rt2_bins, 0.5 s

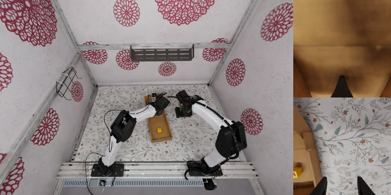R 321 -188 133, 24 1 -97, 7 -100 1, 49. L 434 -4 81, 69 11 -71, 14 -99 -2, 0. Camera -126 41 891, 63 1 -78, -1 -100 -2

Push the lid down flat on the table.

0 128 128 128 128 128 128 118 140 130 110 126 143 128 255
